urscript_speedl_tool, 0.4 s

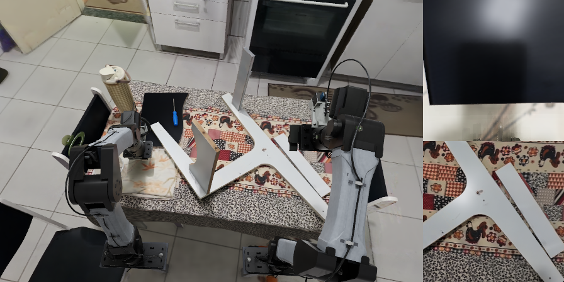R 282 582 358, 1 88 48, 100 0 -2, 92. L -251 877 455, 0 98 20, 100 0 0, 23. Camera 891, 2 86 51, 100 -2 0

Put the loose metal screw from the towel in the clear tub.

speedl(in_tool([0.000, 0.000, 0.000, 0.00, 0.00, 0.00]), a=5) # right
rq_move(0) # right
speedl(in_tool([0.003, -0.003, -0.003, 0.02, 0.02, 0.00]), a=5) # left
rq_move(246) # left
